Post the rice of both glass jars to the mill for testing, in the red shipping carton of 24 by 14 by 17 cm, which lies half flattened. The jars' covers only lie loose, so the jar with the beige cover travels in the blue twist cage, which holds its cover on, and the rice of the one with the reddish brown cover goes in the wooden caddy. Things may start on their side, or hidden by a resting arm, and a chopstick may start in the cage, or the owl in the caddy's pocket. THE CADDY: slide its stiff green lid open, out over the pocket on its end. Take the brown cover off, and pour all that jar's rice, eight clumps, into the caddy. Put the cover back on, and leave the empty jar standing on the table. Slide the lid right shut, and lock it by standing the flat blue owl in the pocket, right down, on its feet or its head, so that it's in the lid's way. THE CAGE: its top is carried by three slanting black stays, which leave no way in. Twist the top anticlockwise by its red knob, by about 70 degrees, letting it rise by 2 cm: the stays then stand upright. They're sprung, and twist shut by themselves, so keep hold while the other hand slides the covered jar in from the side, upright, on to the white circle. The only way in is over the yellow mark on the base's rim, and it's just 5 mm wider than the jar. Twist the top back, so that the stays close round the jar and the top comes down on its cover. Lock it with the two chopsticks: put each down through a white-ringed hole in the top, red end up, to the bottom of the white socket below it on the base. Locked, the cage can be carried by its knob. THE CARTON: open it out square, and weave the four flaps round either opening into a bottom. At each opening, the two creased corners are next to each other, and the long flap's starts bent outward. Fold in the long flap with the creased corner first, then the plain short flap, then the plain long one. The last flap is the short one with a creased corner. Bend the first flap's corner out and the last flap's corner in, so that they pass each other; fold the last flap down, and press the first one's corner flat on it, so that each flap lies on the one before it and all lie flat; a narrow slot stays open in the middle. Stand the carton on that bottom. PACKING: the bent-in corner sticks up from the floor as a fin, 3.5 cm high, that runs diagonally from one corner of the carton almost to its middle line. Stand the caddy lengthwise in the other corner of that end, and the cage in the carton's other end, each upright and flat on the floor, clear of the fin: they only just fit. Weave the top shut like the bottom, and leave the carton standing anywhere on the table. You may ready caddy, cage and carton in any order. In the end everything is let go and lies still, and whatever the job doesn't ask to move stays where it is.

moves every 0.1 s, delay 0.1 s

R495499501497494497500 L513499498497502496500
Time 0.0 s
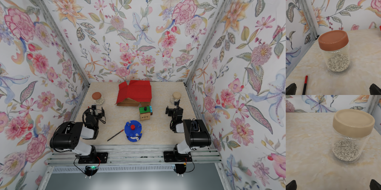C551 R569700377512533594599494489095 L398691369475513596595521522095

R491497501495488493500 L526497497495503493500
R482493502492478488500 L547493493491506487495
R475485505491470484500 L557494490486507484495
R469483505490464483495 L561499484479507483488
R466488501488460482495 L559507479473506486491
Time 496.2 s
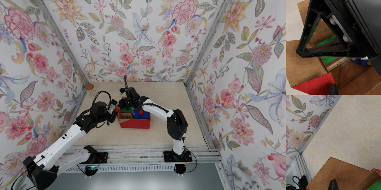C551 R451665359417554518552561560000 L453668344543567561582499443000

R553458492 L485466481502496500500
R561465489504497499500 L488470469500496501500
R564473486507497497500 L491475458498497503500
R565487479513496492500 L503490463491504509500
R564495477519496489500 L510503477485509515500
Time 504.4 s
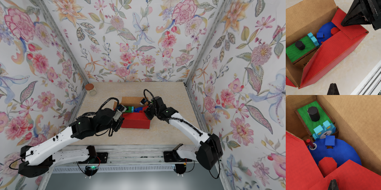C551 R502674350442570542559500581000 L467653324551567555574498433000

R520506498495501495500 L442521504511514490500
R525478508500498502500 L453522514517521483500
R529479527504491509500 L468517520523530477500
R524483542509484517500 L483510521530540473500
R516497548511476521500 L495503530532541473500
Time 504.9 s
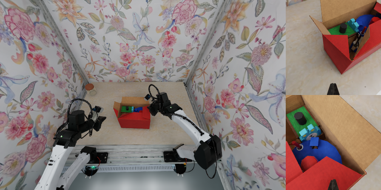C551 R510669358440567545561501579000 L436663331553555565580495440000

R508504551513470524500 L497502542532536474500
R499497549516469526500 L509501551528529481500
R494487547520470527500 L523493553525523490500
R475485528517476521500 L531485548523516496500
R460488511513482514500 L533486542517510497500
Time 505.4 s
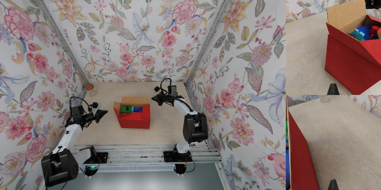C551 R518674382417544534541507591000 L434674351578530555560490420000

R455490493508488509500 L524486526512506497500
R459491487505492506500 L513486515509502498500
R473489474497497501500 L505486506507501498500
R484485461491501495500 L504491502504502499500
R493484456488505490500 L505494499502503499500
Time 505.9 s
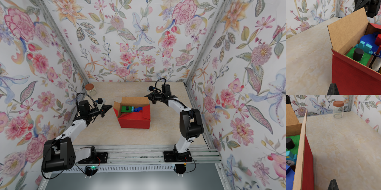C551 R503670381409534526528500596000 L440672361581523554556498417000

R498490456487508486500 L505496497501503499500
R502508459484510484500 L505496497501503499500
R504522461482511482500 L505496497501503499500
R505532461483512481500 L506496497501503499500
R507538460483512480500 L506496497501503499500
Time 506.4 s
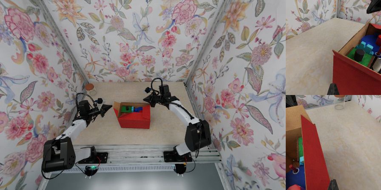C551 R501664368418548531536501593000 L440672361581523554556499417000

R509544465484513480500 L504496497501503499500
R512546472485513480500 L504496497501503499500
R516551479485515478500 L504496497501503499500
R519555481485515477500 L504496497501503499500
R519547484486512481500 L504496497501503499500
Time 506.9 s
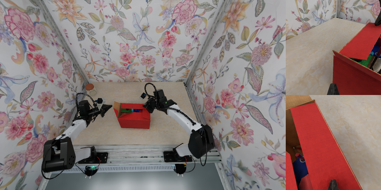C551 R500672360433566535547501588000 L440672361581523554556498417000

R519542485487509485500 L505496497501503499500
R511510476497511499500 L504496497501503499500
R502482466507513511500 L504497497501503499500
R500469454511516517500 L504497498501503499500
R496457458515518522500 L504497498501503499500
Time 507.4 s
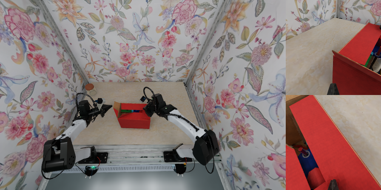C551 R501672352437565543555498583000 L440672361581523554556498417000

R498467481511516517500 L504497498
R502486499505513510500 L504497498
R506501511500511504500 L503497498
R506509508498508501500 L503497498
R505509505498505500500 L503498499
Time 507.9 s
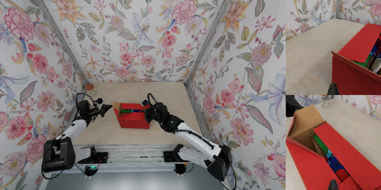C551 R498660343433548556564499577000 L440671360581522554555498417000

R504509503499504500500 L503498499
R503509503499503499500 L503498499
R503509503499503499500 L502498499
R503509502 L502498499
R503508502 L502498499
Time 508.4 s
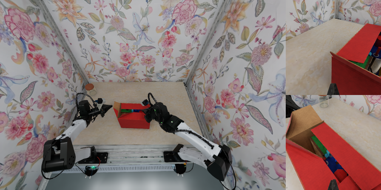C551 R498660344433548557565499576000 L440671360582522553555499416000

R503508502 L502498499
R503508502 L502498499
R503508502 L502498499
R503508502 L502499499
R503508501
R502506501
R501502501
hold
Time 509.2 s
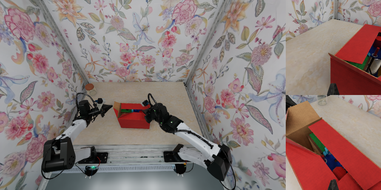C551 R499663344435549558566499575000 L441671360582522552554499416000

hold
L510496499
L519491498
L526484497499501503500
L525478497498500506500
L521484500494497509500
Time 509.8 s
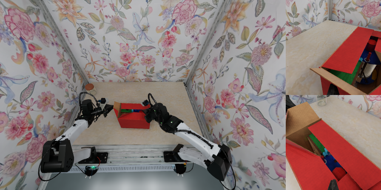C551 R499662344435549558567499575000 L449667358585522548549499413000

L518497499489494512500
L515514498485492514500
L513523498483491516500
L510527499484491517500
L508530500484491518500
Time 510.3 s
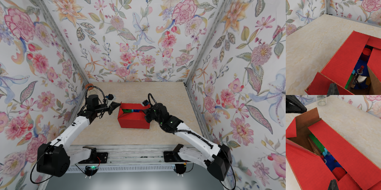C551 R499662344435549558567499575000 L459662358581535546550499413000

L505535500484491519500
L503537500484491519500
L499540499485491519500
L496541499485490520500
L489547496484490521500
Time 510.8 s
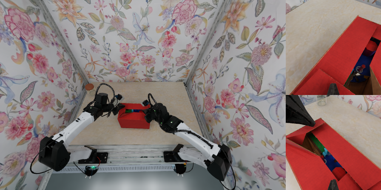C551 R499662344435549558567499575000 L466669358571555544554497416000

L484554493482489523500
L482547493484491519500
L481538492487492515500
R486502493 L477507496493494508500
R473504487 L473476501499496503500
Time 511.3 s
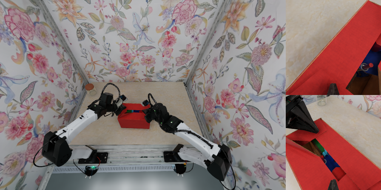C551 R499662344435549559567499574000 L467674358563565543558498418000

R461506481 L461471493501497500523
R459505482 L454469485505499496523
R461501486501504502500 L451480471505502494539
R461497488502505503500 L453491465503505493525
R460491489503505504500 L455500463501506493537
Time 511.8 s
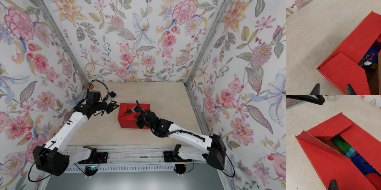C551 R484669335435553555564498577000 L451661357563559552563502422040

R458487489503505505500 L457501463501507492525
R472485495503505505500 L460499461502508491536
R485484501503505505500 L462497460503509489525
R496484504502504504500 L480501467501510491513
R497485504502503504500 L498502475499510493500
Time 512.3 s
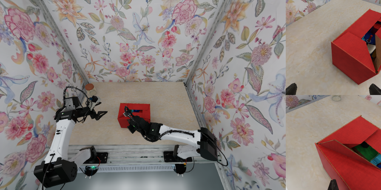C551 R473671330436552557565498576000 L429658347567549556564502423094

R497486503502502503500 L510501483499509495500
R497487502502501503500 L507500488499506497500
R496488501502501503500 L505500492498503498500
R496488501502500503500 L503501493498502498500
R497488501 L503501494498501498500
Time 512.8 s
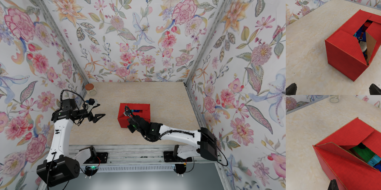C551 R473670331436551558567498574000 L429658344572546552558501419094

R497489501 L503501494497501498500
R497489500 L502501494497501498500
R497489500 L502501494497501498500
R497490500 L502501494497501498500
R497490500 L502502494497501498500
R497490500 L502502494497501498500
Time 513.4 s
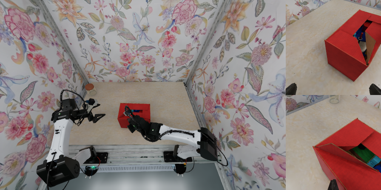C551 R473669331436550558567498574000 L429657344572546552558501418094

R497490500 L502502495497501498500
R497490500 L502502495497501498500
R497490500 L502502495497501498500
R497490501 L502501495497501498500
R497490501 L502502495497501498500
R489498507 L502502495497501497500
R481506512 L502502495497501497500
R477506517 L502502495497500498500
R479502520 L502503495497500498500
R483488522499499501500 L502503495497500498500
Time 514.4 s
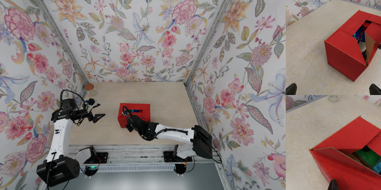C551 R469673334437551559568498574000 L429657344572546552558502418094

R488487523497500497500 L502503495497500498500
R489491517494499492500 L502503495497500498500
R493502510491498488500 L502503495497500498500
R497515505488497484500 L502503495497500498500
R500524503486496482500 L502503495497500498500
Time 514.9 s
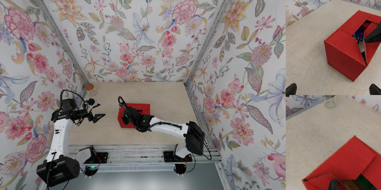C551 R463668344440554559570500572000 L429657344572546552558502418094

R502526501486496482500 L502503495497500498500
R503526499485496482500 L502503495497500498500
R506530495484496481500 L501503496497500498500
R508534494483496480500 L501503497
R512542488484496481500 L500502498
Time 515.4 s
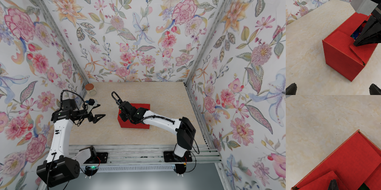C551 R461672347449570550569499573000 L430657343573546551557499418094

R516552483485496482500
R518550480487496483500
R520552480487496482500
R520551480487496483500
R520551480487496483500
R510522487492497490500
R501493494498498498500
R501480494498497498500
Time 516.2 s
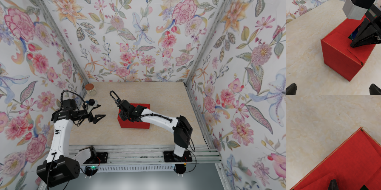C551 R461674347451574547568499573000 L430658342573546550557498418094

R501469495498497498500
R521470485501497501519
R544481474502496502519
R565490464503495502533
R567478464506494507519
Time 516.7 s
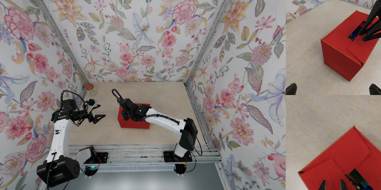C551 R469667343450573546567499574024 L430658342573546550557498418094

R561471468509494510528
R558475468509493510519
R557481468509493509529
R558484467508493508520
R558485466507492507529
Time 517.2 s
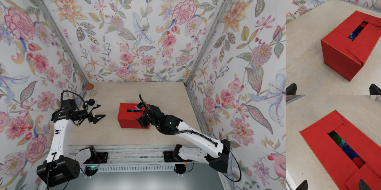C551 R497657331439560553566500575071 L430658342573546550557498418094

R559488464506492505519
R538499472503492501510
R516509479499491497500
R499515487496491494500
R496517491495493494500
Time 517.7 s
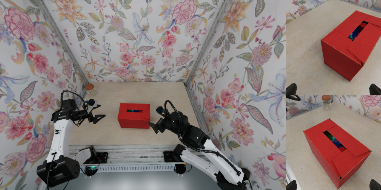C551 R515648324432545558564500576095 L430658342573546550557498418094

R497513492497495496500
R499510493498496497500
R499508494498496497500
R500506494498497497500
R499506494498496498500
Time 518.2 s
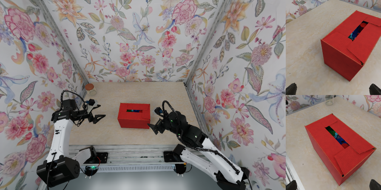C551 R515650323432549555563500578095 L430658342573546550557498418094

R499506494498497498500
R499505494499497498500
R499505494499497498500
R500505495499497498500
R500506495499497498500
R500505495499497498500
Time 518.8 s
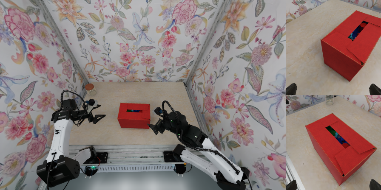C551 R515650323432549555563500578095 L430658342573546550557498418094

R500505494499497498500
R500505494499497498500
R500505495499497498500
R500505495499497498500
R500505495499497498500
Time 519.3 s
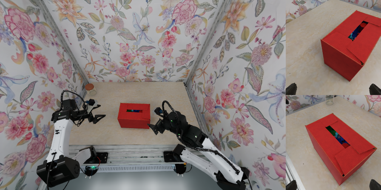C551 R515650323432549555563500578095 L430658342573546550557498418094

R499505494499497498500
R499505494499497498500
R500505495499497498500
R500505495499497498500
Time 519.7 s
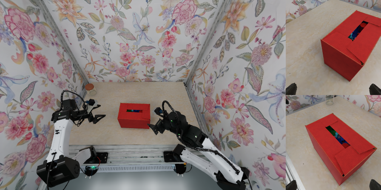C551 R515650323432549555563500578095 L430658342573546550557498418094

R500505495499497498500
R499505494499497498500
R499505494499497498500
R500505495499497498500
R500505495499497498500
done
